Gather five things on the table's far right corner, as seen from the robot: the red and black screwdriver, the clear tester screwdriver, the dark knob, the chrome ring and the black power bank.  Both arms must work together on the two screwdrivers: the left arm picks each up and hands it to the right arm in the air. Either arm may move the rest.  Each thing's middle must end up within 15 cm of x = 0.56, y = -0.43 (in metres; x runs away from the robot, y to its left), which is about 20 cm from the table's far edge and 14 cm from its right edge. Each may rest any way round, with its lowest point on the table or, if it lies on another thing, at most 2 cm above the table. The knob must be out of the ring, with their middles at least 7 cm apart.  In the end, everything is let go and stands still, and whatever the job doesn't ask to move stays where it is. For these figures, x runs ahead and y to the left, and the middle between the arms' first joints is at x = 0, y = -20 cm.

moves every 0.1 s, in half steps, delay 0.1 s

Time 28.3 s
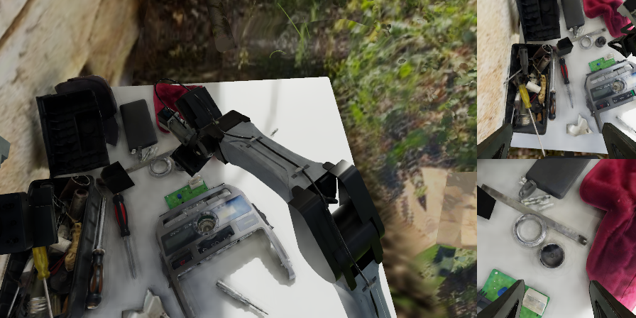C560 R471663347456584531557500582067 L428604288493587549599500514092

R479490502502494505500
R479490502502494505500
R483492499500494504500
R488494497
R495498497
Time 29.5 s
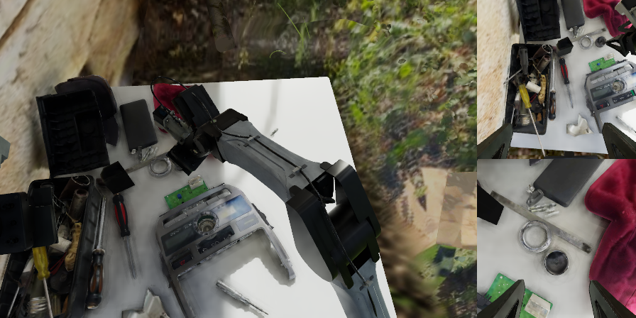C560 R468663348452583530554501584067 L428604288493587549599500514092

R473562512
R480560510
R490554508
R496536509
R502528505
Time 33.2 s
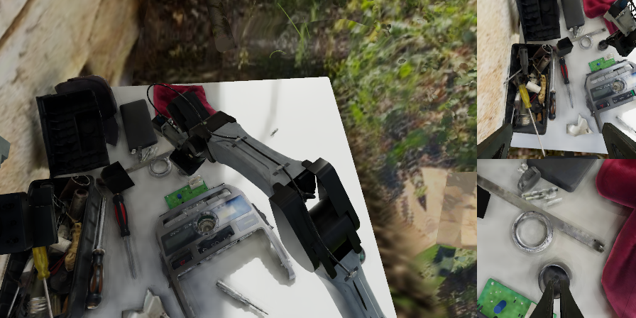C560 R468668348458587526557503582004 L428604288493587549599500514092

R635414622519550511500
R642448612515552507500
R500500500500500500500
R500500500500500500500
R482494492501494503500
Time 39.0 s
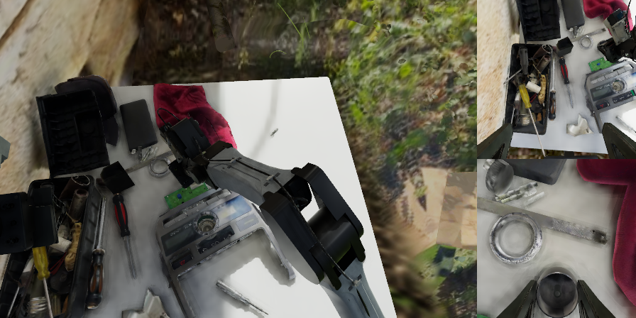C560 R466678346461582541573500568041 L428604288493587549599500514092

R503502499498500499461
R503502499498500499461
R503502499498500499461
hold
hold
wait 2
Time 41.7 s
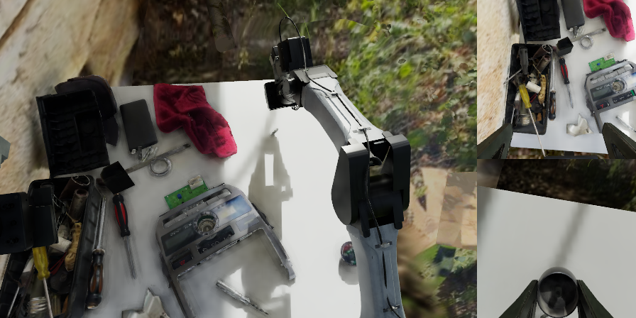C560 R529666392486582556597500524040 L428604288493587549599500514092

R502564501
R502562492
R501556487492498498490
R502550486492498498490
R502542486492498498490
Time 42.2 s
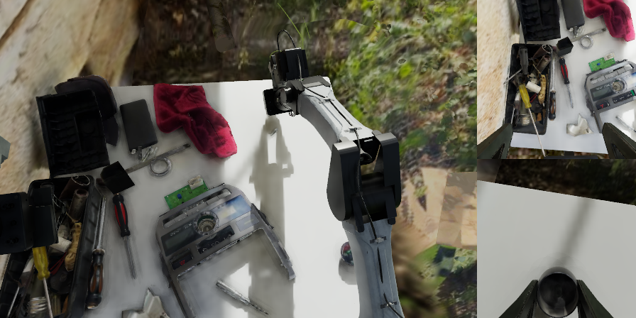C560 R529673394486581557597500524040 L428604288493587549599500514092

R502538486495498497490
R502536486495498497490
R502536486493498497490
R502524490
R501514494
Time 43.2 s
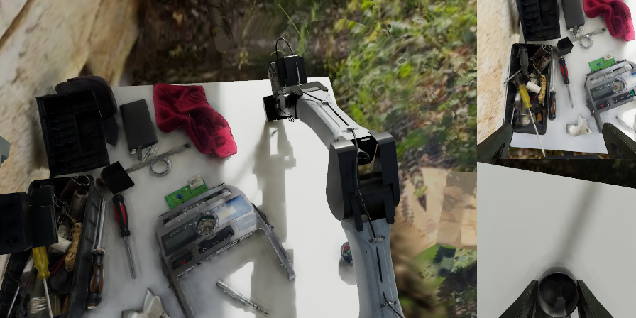C560 R529678392487583554597499525040 L428604288493587549599500514092

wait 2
R500498500499500502523 L501518507500498500500
R500498500499502502523 L503538512502496501500
R496470518510500502519 L505578522500492500486
R492440536518502504500 L509600524501486498486
R492414527518502504500 L510620527501482498482
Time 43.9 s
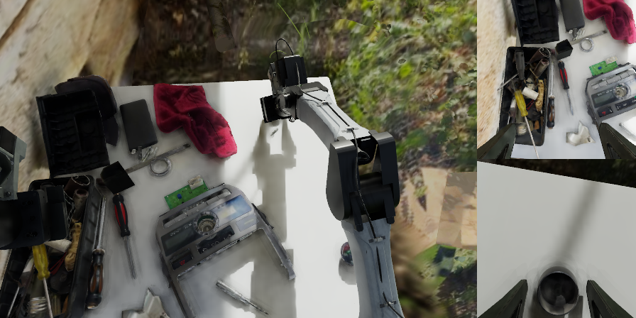C560 R529677392487583555597499525061 L429612293493586551599500514082

R495392515518500504500 L509630528501478498489
R474374484515498505500 L509634528501476498484
R454342461517494506500 L507634528500476500488
R413348440517490506500 L505632527498476499484
R379378428515486505500 L503636526496476498490
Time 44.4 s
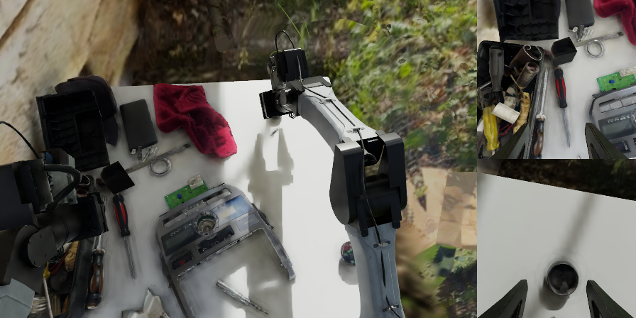C560 R526667390485581557596499527061 L432639303488583554597499522054

R363424419509486504506 L501622518495478497489
R368454419505488503506 L501604512494480499493
R377458423505490503506 L499572506496484500494
R381444428508492506500 L499554502496488500500
R381430429512494508500 L495532496497490501500
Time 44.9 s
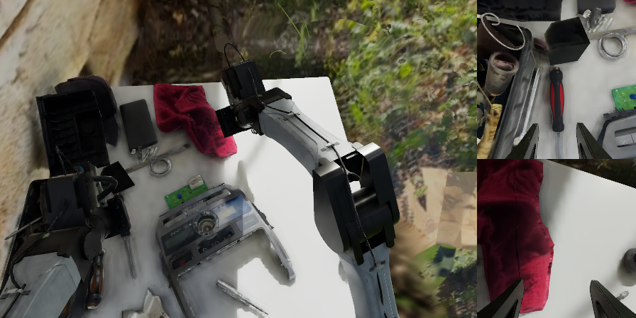C560 R498664372477582552591499541069 L433659308484583553595498531039

R379428428512494508500 L495520496497494501500
R379434428512494508505 L496512494
R379442428509494509505 L498510495
R383454433507494508500 L498510495
R386466441509496509500 L498510495
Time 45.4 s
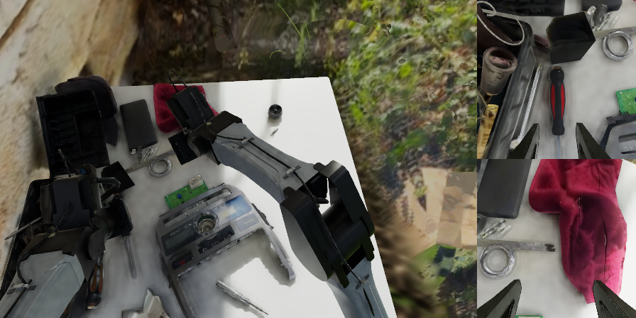C560 R472662354472582550585498552074 L433661309483584552594498533038

R402484455509498509500 L498510495
R420512463506502505500 L499508497
R445514481506504505500
R460500495506506507500
R475478506507508508500
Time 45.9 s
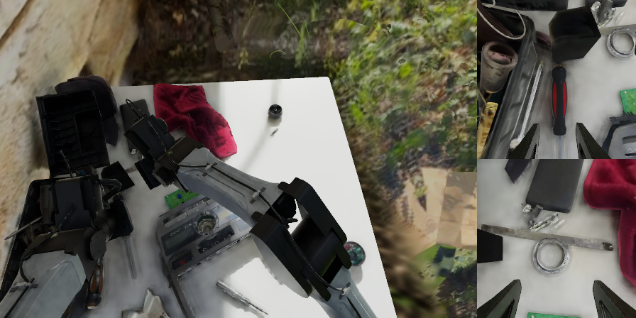C560 R455667342468582548582498557074 L432662308482584551594499534038

R482470511507508508500
R483468512507506508500
R482468511507504508500
R482470509507504508500
R484470510507504508500
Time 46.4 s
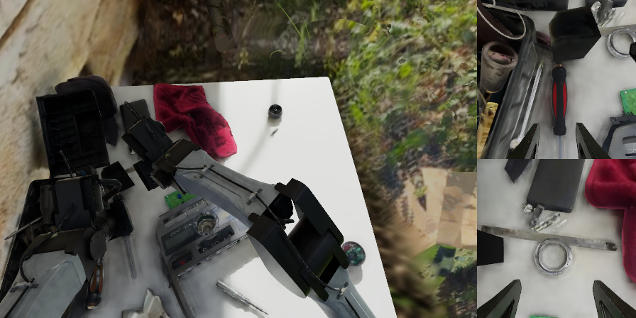C560 R455667342468581549583498556074 L432662308482584551594499534038

R488476508506504507500
R491484505505502504500
R497488503
R497492501
R499494502
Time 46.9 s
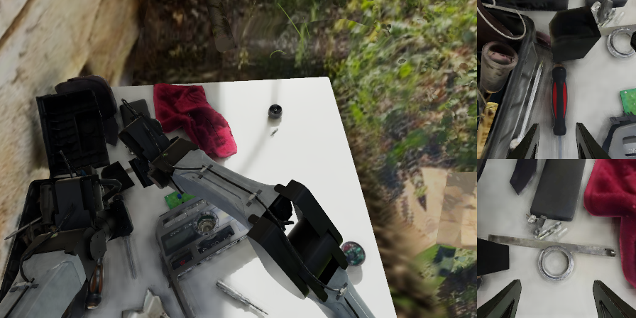C560 R453664343467579552584499555074 L432662308482584551594499534038

R499494502
R499494502
R500494500
R500496500
R500496500
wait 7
R495510506 L498514508
R490522513 L498528514
R483546523 L498552519
R483578527 L495566520
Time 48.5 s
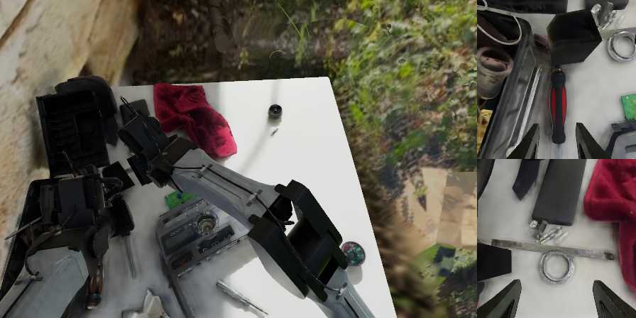C560 R451662345465577554584500555074 L432665311482583552594499534038

R492602518494500493500 L496568514
R501604512493500492500 L498562504
R505576509494500495500 L498542499
R506556507 L498530499
R506542505 L498514499
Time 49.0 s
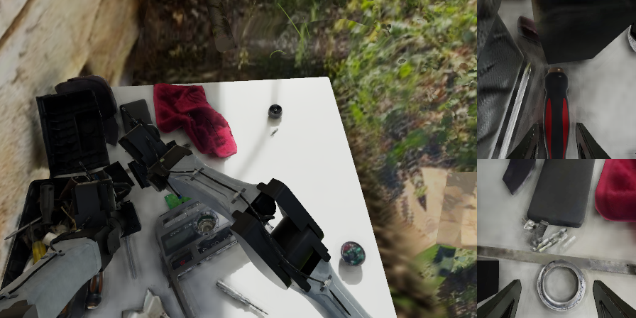C560 R448674347466577553584500555074 L432677313482584551594499534038

R507540503 L498506499
R509542500495500496500
R509540500495500496500
R509542500494500495500
R512544499493500492500
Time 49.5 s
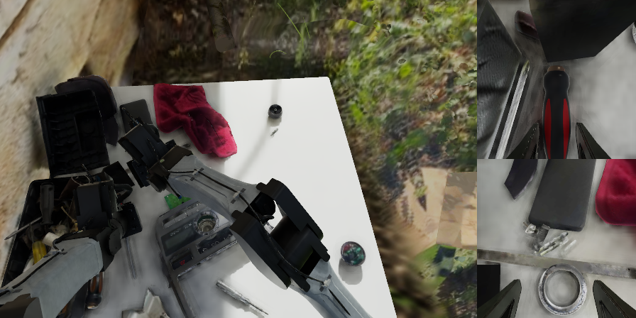C560 R448673348465576554584500555074 L432679313482584551594499534038

R510538498494500495500
R507522499
R504504502
R504500502
R504500502
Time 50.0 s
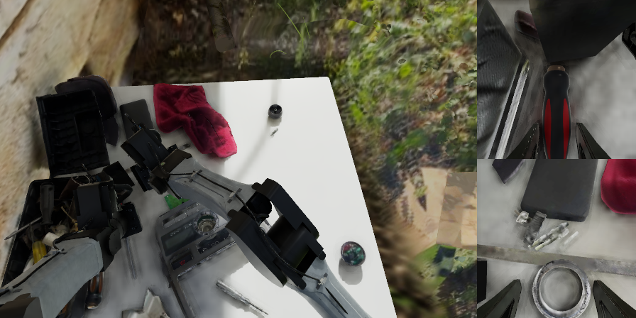C560 R449679348467578552584499555074 L432679313482584551594499534038

hold
hold
hold
hold
R501500498500500500460 L502498501500500500462
R501500498500500500460 L500500500500500500462
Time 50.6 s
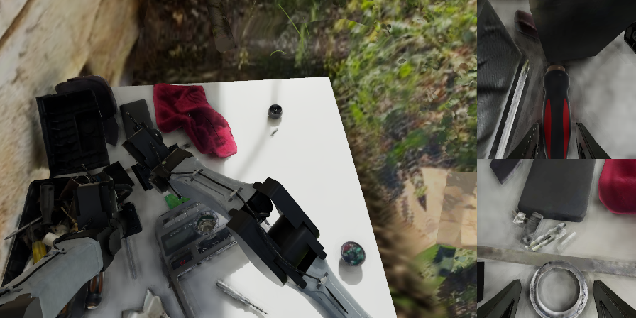C560 R449679348467578552584499554057 L432679313482584551594499534025

R501500498501500498460 L499498502500500500476
R501500498501500498460 L500500500500500500476
R501500498500500500460 L499498502500500500476
L500500500
L499500502
L500498500
L499498502
R486470511506500505490 L503470497
R471440524512500512490 L506440492
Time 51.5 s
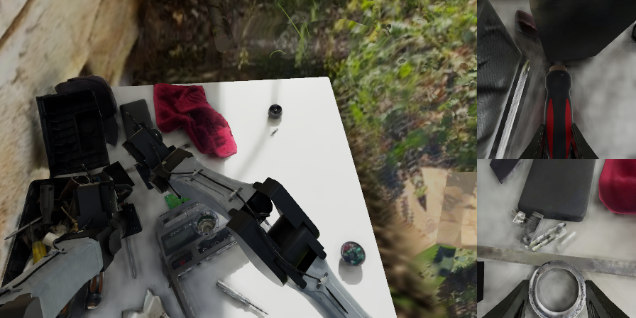C560 R449679348467579552584499554057 L432679313482584551594499534025

R484416519508500510490 L513390491505500498490
R499396513506498507490 L519348502512500497490
R541380512502502501490 L556338541527500484490
R565342526504506502490 L591354564536500470490
R593342556511512510490 L627408568531500453490
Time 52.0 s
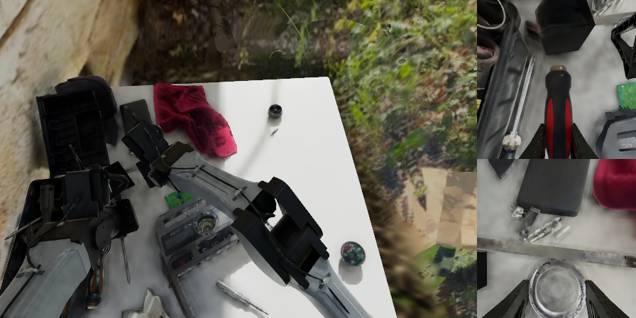C560 R453674347471582548584498554057 L437661309486587548594497533025

R610366577516516514490 L644444565527500442490
R627418578513518510490 L651458568526498435490
R632462572507518503490 L654466571520498432490
R629480569504516502490 L656470568517498431490
R626474567507514503490 L657468566517500431490
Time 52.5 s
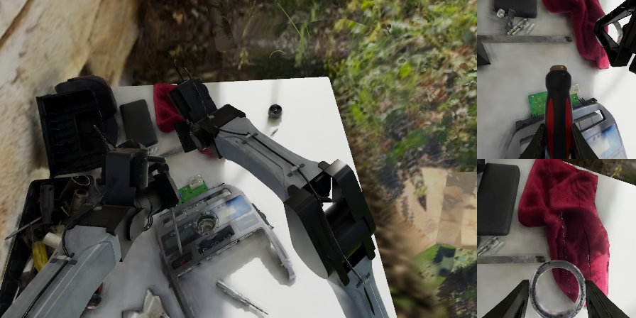C560 R479659362476579556591498541057 L466654323516577561589461526025

R624458571511514505490 L652466562516500432490
R624450571513514506490 L649466560513502433490
R623448572513516506490 L629468551510502441490
R624454571511516505490 L610470542506502448490
R625456573511514505490 L578472532503500460490
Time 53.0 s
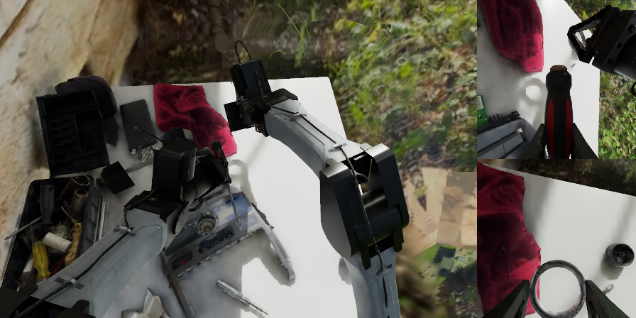C560 R508660376484579559596498528057 L495653335544558569568428517025

R622454579514514504490 L556470526504500469490
R620456584514514504490 L534468518503498479490
R619470586512514503490 L522468515504500486490
R617512576504514502490 L516466514506500492490
R615542571497514501490 L511468514508500493490
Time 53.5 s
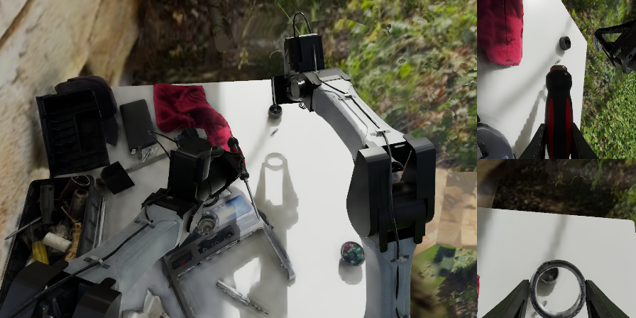C560 R536654392492575566599499513057 L503653337550552569558420519025

R578576551493508501490 L512470512507502494490
R543594535491502500490 L510472511507502494490
R512588521494496499490 L509476509504502495490
R495574520 L506484505
R493544519 L504492502
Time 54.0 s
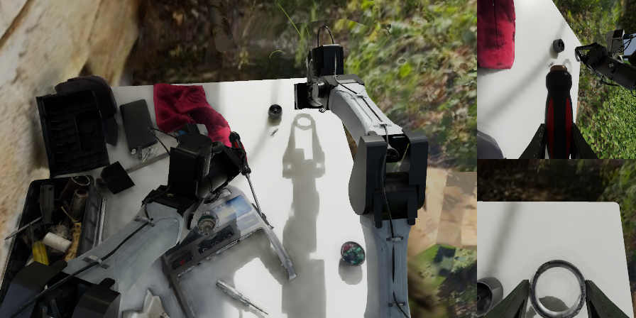C560 R552672398497579561600499507057 L504650339552550570556419517025

R494536508
R494536499
R493534497
R494528499
R493522501
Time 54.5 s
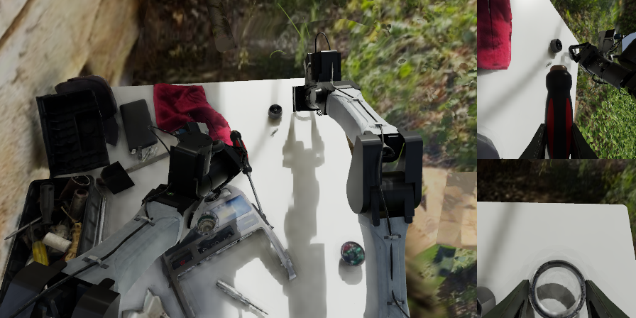C560 R551675400496578563600499508057 L504650339552549570555418516025

R493520501
R496516500
R497506501
hold
hold
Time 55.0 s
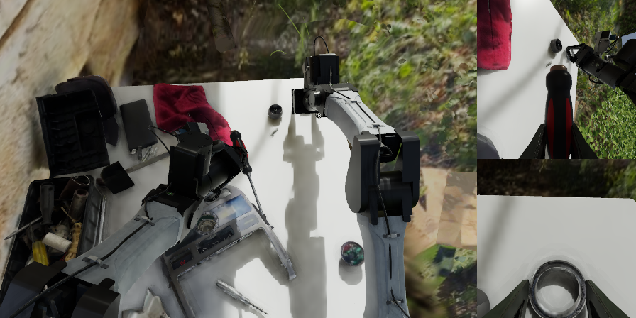C560 R551678400495578562600499509057 L504650339552549570555418516025

hold
R499498502500500500518
R499498502500500500518
R499498502500500500515
hold
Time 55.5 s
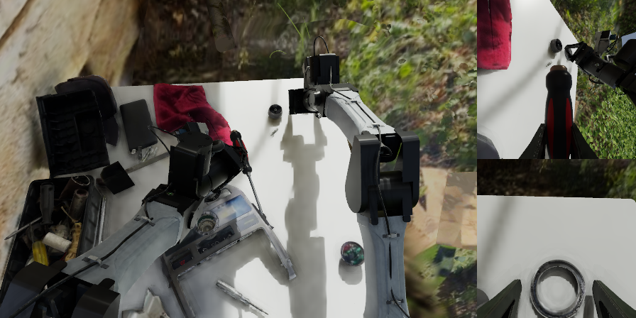C560 R551678400495578562600499509073 L504650339552549570555418516025

hold
R501496503
R499464522508500502500
R498432539519500502500
R499410526519500502500
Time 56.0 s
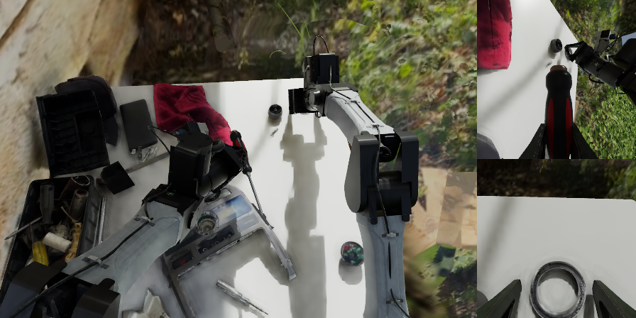C560 R551677401495578563600499509073 L504650339552549570555418516025

R500404504513500501500
R487380470506498511500
R474342446504494520500
R447332418498488537500
R426350402492484551500
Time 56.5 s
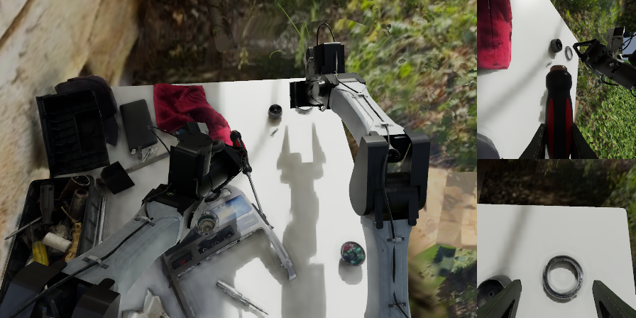C560 R549666397490579561599504511073 L504650339552549570555418516025

R411392384479480561500
R401424375469476567500
R397434371467476571500
R392426371469476572500
R392414366469474572500
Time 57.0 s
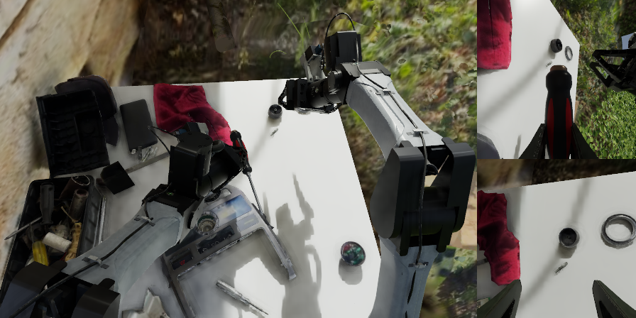C560 R534652375455578543589541519073 L504650339552549570555418516025

R390408366469474572500
R384422374471474568500
R381440381471476564500
R386476418479484545500
R397504452486490531500
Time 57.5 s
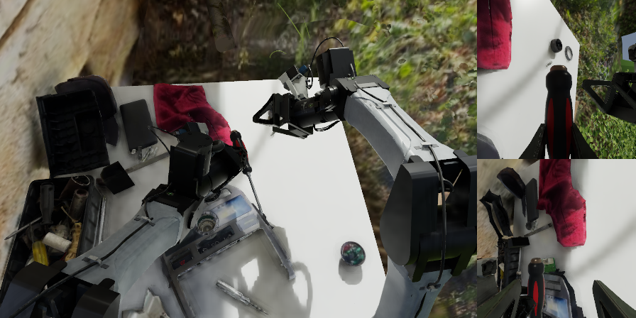C560 R514645354423561520564575519073 L504650339552549570555418516025

R417516475490496517500
R435528483489500510500
R456534486487502505500
R469540486484504501500
R484530486487504500500
